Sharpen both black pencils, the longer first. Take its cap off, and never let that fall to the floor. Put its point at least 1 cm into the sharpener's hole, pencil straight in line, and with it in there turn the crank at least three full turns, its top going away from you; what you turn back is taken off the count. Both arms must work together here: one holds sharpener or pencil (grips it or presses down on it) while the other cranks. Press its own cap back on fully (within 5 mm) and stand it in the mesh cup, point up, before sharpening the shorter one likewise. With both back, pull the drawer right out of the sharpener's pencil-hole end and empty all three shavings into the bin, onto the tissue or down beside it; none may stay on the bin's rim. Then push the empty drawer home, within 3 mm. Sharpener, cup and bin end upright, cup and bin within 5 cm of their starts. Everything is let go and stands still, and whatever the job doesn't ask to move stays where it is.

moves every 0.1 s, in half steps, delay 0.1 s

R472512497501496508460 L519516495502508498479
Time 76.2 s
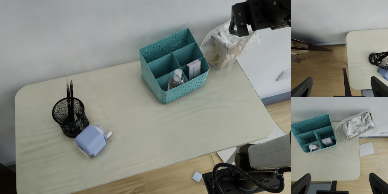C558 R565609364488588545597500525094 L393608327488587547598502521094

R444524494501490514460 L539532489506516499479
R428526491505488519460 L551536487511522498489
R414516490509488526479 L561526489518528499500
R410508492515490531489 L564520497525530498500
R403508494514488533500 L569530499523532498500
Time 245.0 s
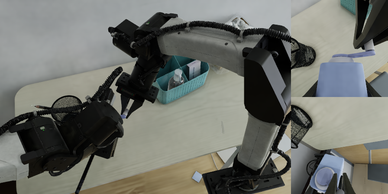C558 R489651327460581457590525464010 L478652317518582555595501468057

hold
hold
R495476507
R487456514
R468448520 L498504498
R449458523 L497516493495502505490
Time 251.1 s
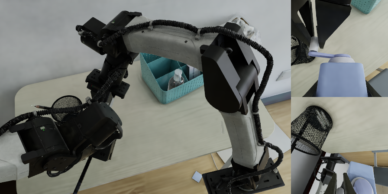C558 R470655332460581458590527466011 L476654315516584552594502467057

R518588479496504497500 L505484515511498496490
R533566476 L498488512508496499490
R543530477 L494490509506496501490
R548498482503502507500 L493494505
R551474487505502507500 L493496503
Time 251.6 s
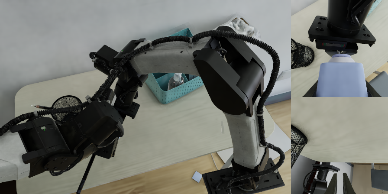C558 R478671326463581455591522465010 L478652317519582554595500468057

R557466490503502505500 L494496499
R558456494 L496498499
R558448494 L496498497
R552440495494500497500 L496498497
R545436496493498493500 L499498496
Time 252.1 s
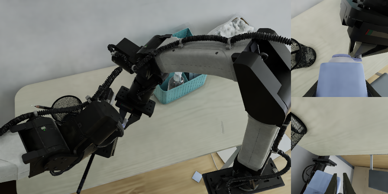C558 R487661325457581460589530465010 L478652318518581556595501468057

R531430500491498492500 L497500495
R520424504490498490500 L492502497
R498426510491500492500 L491506494
R483432513491500492500 L491508494
R467456514488500490500 L491510492497500506490
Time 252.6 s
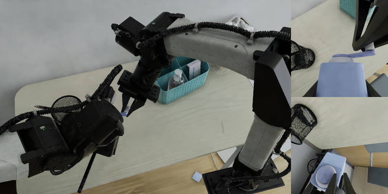C558 R489647328456581461589532466011 L479650318520580557595500468057

R452476516486500487500 L489516492495500507490
R438496515488500490500 L492520490493502507490
R428510517491502494500 L496518489491502504490
R421526518494504497500 L500518488491504502490
R417538519496504499500 L510512492494504499490
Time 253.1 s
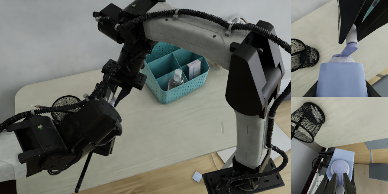C558 R480643331461581457591526466011 L476650318515581557595503470057

R422558516496504499500 L515508497497504495490
R424574514 L516502501501504494490
R438584507 L517494505503502492490
R449592503 L517486509508500491490
R472598495 L516484511508500491490
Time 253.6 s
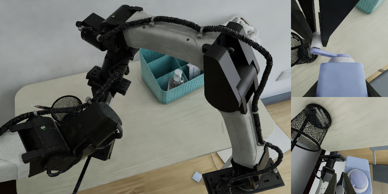C558 R471651332461581457591525466011 L475654316514584552595504468057

R490602488 L514482513509500494490
R513592482 L507484516509498496490
R528572479 L499488514508496499490
R540540479 L494490509506496501490
R544508484505504507500 L495492507
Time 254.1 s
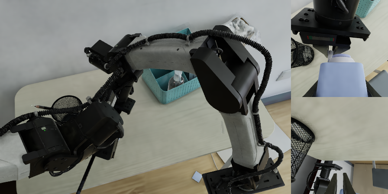C558 R475669327463581454591521464010 L478652316519582554594500467057

R549482489506502509500 L491496504
R557472490505502507500 L491496502
R558460496 L494498501
R558452496 L494498499
R551440497 L496498499
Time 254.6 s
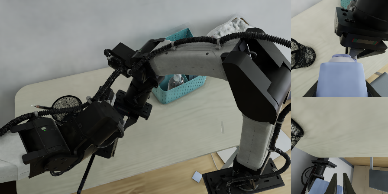C558 R486665324458581458589528465010 L478652317518581556595501468057

R550436495495498493500 L496500497
R535432498492498490500 L497502495
R524426502490498490500 L494504497
R505426507492500490500 L493506495
R492432511492500490500 L493506495
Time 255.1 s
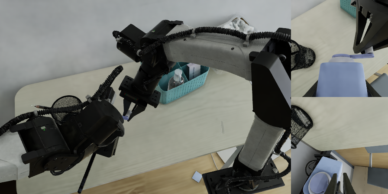C558 R490653326457581460589530465010 L478651318518581556595501468057

R473450511490500490500 L491508494
R459470515486500487500 L489512492495500505490
R447492513486500489500 L490516488493502505490
R443504514489502492500 L494516487491504502490
R445510512492502497500 L498516487492504501490
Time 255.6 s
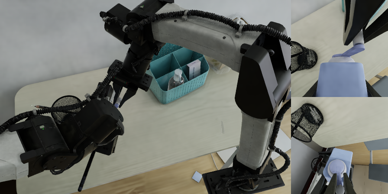C558 R484643331460582458590527466011 L477650319517580558595502470057

R453506512494504499500 L504512489494504499490
R457510512 L508508491496504497490
R459514511 L509504494497504495490
R457516510 L511502494497504495490
R455516512 L511500496
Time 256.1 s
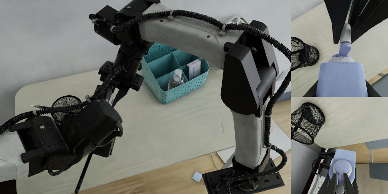C558 R480645331462582457591524466011 L476652318515582556595504470057

R454516516 L510496500
R452516518499504504500 L512494502
R452518518501504506500 L509492504
R454518518501504506500 L509492506
R458516517501502506500 L507490505
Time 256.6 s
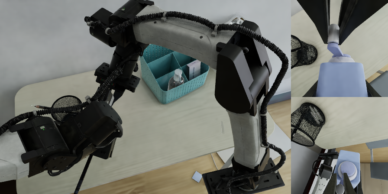C558 R478646331463582456591522465011 L476653317516583554595503468057

R461516515 L507490507
R463514515 L507490507505500497490
R465514516 L507490507505500497490
R465514514 L507490507505500497490
R465514514 L505492507
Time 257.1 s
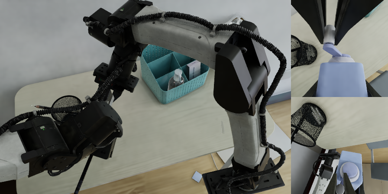C558 R476647331463582456591523465011 L476653317516583554595502468057

R471512513 L505492505
R482506509 L505492505
R491500504 L503494505
R493498503 L501494504
R495498503 L502496502
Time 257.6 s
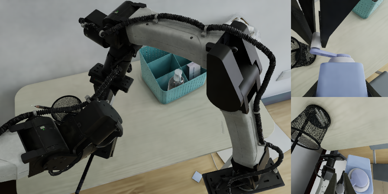C558 R473649333461581456590524464011 L477652317517582554595501468057

R496498501 L502496502
hold
hold
hold
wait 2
R500498500500502500521
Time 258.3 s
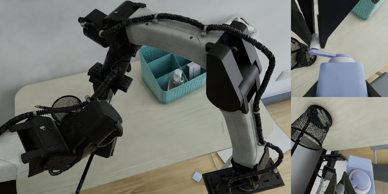C558 R473649333461581457590525464011 L477652317517582555595501468057

R500498500500500500521
R505500495498500498512
R512502490495500495500 L492502499
R512502490495500495500 L492504499
R512502490495500495500 L492504499
R519496510495500495500 L492502499
R523490531497500495500 L492502499
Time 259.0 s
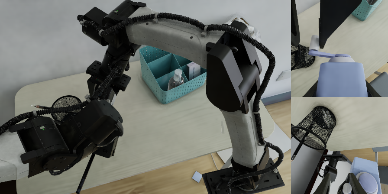C558 R471648334458581458589528465031 L478651317519581555594501467057

R530492548501494492508 L500514512504488503490
R535498561510490490508 L505528525508480501490
R540512560521482486505 L516546544512468502490
R546528547529474477500 L523558561518458501490
R550538536532468471500 L523560575524448500490
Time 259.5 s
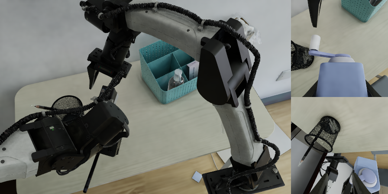C558 R472645343460583461590529469039 L480655320515581557596502473057

R554544536532468467500 L526548582531444498490
R556544539535466466500 L527538586536444494490
R554542538537466466500 L525538586538444495490
R552540538537466464500 L513536574533448496490
R550540538539464465500 L505536562529454497490
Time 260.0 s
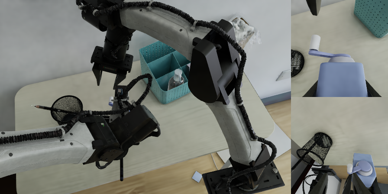C558 R476651351475593474597523489039 L487667332498574567600503499057

R548540539539464465500 L494532544524464500490
R549540542539464465500 L488532532520474502490
R545536541536468468500 L482534521515480505490
R541538540534470470500 L481538515513484506490
R535534529523478476500 L477532512511488508490
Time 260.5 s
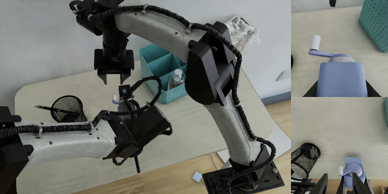C558 R480655357490599491599511509039 L490672338492569572599499513057

R529524522516484481500 L476528508508488510490
R526518515511490484500 L473522505508490512527
R524518511509492485500 L471522505508490514527
R523518508507492485500 L471524505508490514523
R523516506506494487500 L469526500503490515500
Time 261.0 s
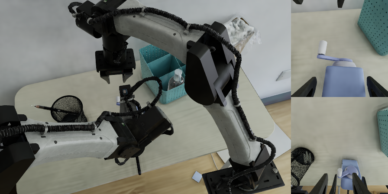C558 R482656359494600497599506515039 L491672339492567573599496514082

R517512505504494489500 L472528499502492513500
R514508503503496492500 L476522496500496510500
R506502501 L481516494499498508500
R504502499 L489510496
L496506479
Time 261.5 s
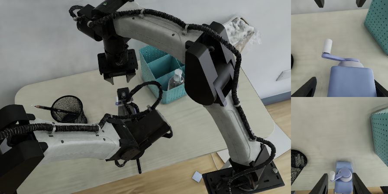C558 R484658360500600499598500518039 L488675339486565575598500518082

L501504460
R504498476500502500540 L505502440
R509496453500502500540 L507498430498500502500
R511486429500502502521 L500496433501498496500
R504460421506504509500 L493494440503498492500
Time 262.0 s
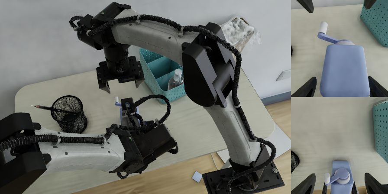C558 R487664355506600496598495521079 L492676331488564576599499516082

R499446437509506516500 L490490453504496489500
R500462447509510516500 L498480455508498479500
R499480459508510514500 L508470457512498470500
R500492469504512511500 L511468463512500470500
R493494480504510511500 L520468471512500466500
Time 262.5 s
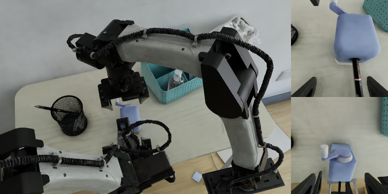C558 R489661341505600497597496523079 L490679321490563577599496516082

R490490490506510513500 L520470477512500466500
R491488492506508513500 L520470477512500468500
R491484492506508511500 L522470482512500470500
R491480496504508511500 L521468488509500473500
R490476500504508511500 L516468489509498475460
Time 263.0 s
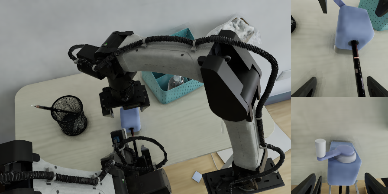C558 R490666337505600497598496522079 L491680315499559581597482514082

R491474502504508511500 L516468489509500475460
R494474501504508511500 L517470485508500477478
R496474501504506509500 L515472486506500479500
R496474499502506509500 L516470493506500481500
R496474501502506509500 L511472498503500484500
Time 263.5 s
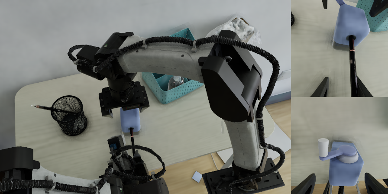C558 R489666337504600498598497520079 L492679312503556583596474513041

R496484499501504506500 L510472500503500486500
R498494500 L510472500502502488500
L510472500502502490500
L508476499501502492500
L506488499
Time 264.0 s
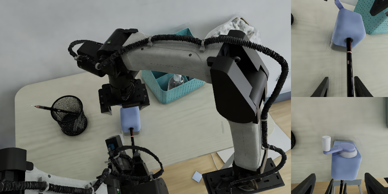C558 R489663338500600500598500518079 L493677312506555584594469514041

L502498498
hold
hold
R506504499498506500500 L502502498500500502492
R514504499498514500500 L504502499500502502492
R517514497500516500500 L504504499502502502493
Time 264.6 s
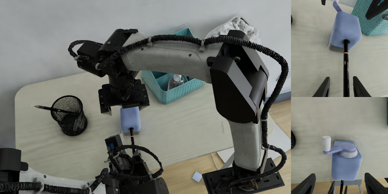C558 R489663338500600500598500518079 L493675312507554584594467513038

R515520497500518500500 L506504501
R508530501502512502500 L506506501
R501540504502508502500 L506506501
R497542508502506502500 L506508501
R492540509503504505500 L508510501503502505500
